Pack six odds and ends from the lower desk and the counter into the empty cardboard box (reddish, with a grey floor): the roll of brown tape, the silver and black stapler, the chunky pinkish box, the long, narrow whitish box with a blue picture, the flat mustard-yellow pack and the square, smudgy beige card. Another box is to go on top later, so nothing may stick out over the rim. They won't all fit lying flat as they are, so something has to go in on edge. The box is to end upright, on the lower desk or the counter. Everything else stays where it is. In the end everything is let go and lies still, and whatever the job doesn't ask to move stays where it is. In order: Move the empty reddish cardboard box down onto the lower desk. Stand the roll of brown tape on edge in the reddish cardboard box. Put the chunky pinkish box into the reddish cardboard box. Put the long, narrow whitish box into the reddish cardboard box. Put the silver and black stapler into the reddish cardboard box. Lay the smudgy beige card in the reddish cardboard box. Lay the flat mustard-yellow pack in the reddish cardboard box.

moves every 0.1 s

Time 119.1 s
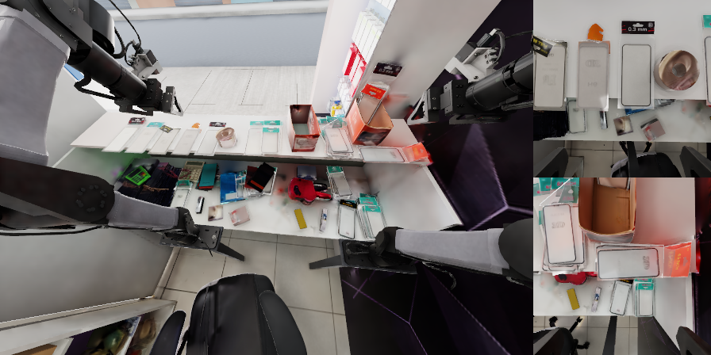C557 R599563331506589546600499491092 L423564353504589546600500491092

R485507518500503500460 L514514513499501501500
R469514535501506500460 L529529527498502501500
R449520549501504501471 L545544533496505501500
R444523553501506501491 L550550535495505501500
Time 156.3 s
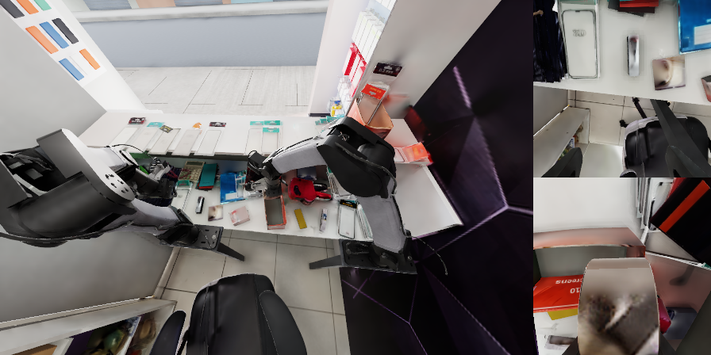C557 R501655333500599516491484598046 L392638321496599515600504500069

L490577548511495503500
L492576544511494503500
L494570538509494502500
L496565534508495501500
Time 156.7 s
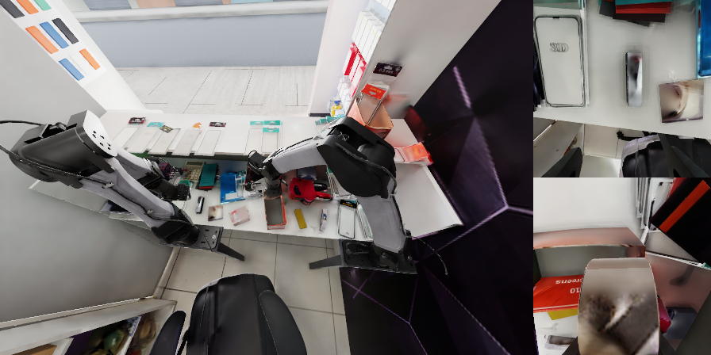C557 R501655333500599516491484598046 L392662330496599516600504502069

L498553525505495500500
L502544516502496499500
L503529510500497498500
L505520503498498497500
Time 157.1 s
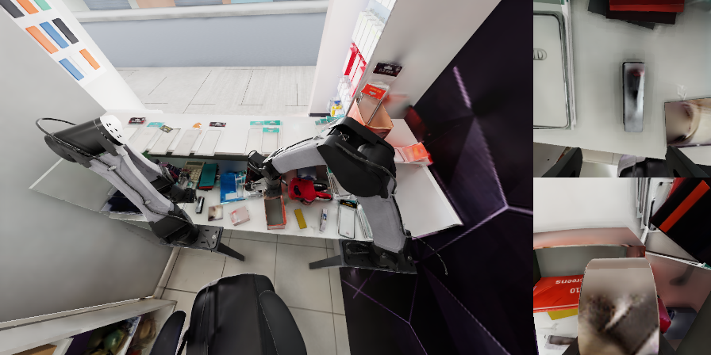C557 R501655333500599516491484598046 L392675333497599516600503503069

L506513499498498497500
L507511497498498497500
L507510497498498497500
L507510496498498497500
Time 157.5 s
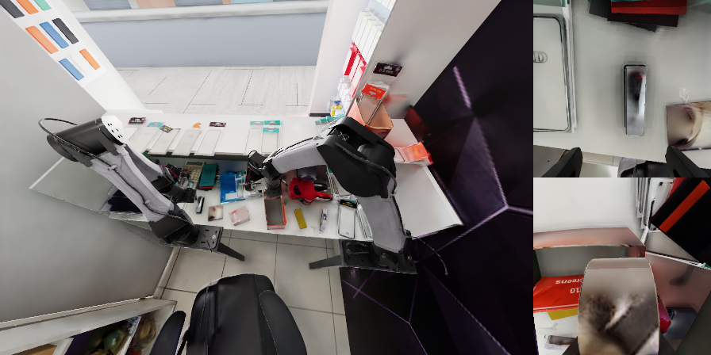C557 R501655333500599516491484598046 L392675333497599517600503503069

L508510496498498497500
L508510496497498497500
L507508496498499497500
L504504499
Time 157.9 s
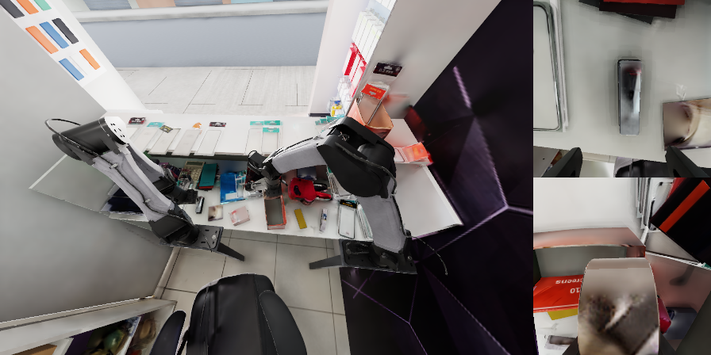C557 R501655333500599516491484598046 L394677332499599514600501504069

hold
hold
hold
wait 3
R499509504502499502490
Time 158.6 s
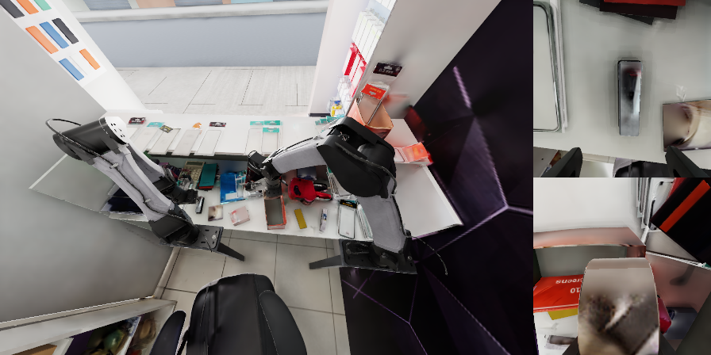C557 R501655333500599516491484598046 L394678332499599514600501505069

R499519508504498505490
R497530508504499505490
R494537510504499504490
R492539511503500504490
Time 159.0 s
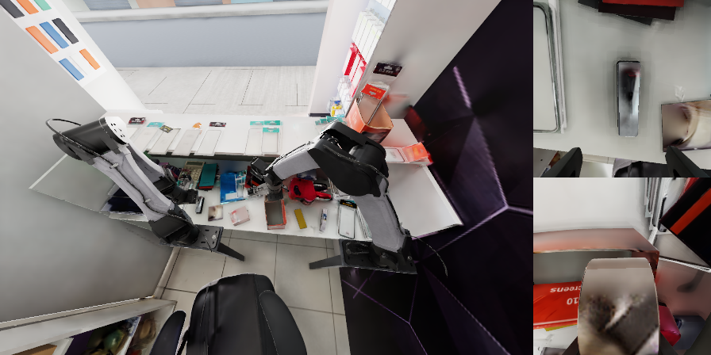C557 R502663332499599517490483598046 L394678332499599515600500504069

R493538511503500504490
R494532512502500503490
R494528514502500503490
R496523516501499502490
